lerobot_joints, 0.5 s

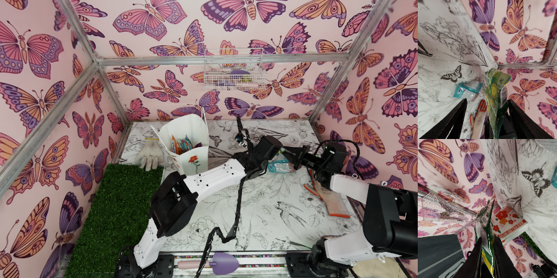R joints -12 91 39 28 -55 103, 398 -251 172, 69 69 -21, -52 26 -82, 18. L joints -57 122 102 -12 -24 -88, 390 -160 205, 77 -42 -48, 28 -46 84, 67. Camera -52 69 798, 64 0 -77, -1 -100 -1
{"right_j1.pos": -12.1, "right_j2.pos": 91.0, "right_j3.pos": 39.2, "right_j4.pos": 27.7, "right_j5.pos": -55.4, "right_j6.pos": 102.8, "right_grip.pos": 20, "left_j1.pos": -57.3, "left_j2.pos": 122.3, "left_j3.pos": 102.4, "left_j4.pos": -11.9, "left_j5.pos": -24.3, "left_j6.pos": -88.3, "left_grip.pos": 72}

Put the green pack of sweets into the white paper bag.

{"right_j1.pos": -12.4, "right_j2.pos": 91.2, "right_j3.pos": 39.5, "right_j4.pos": 28.4, "right_j5.pos": -55.6, "right_j6.pos": 102.1, "right_grip.pos": 14, "left_j1.pos": -56.1, "left_j2.pos": 124.8, "left_j3.pos": 107.2, "left_j4.pos": -12.4, "left_j5.pos": -22.7, "left_j6.pos": -87.5, "left_grip.pos": 51}
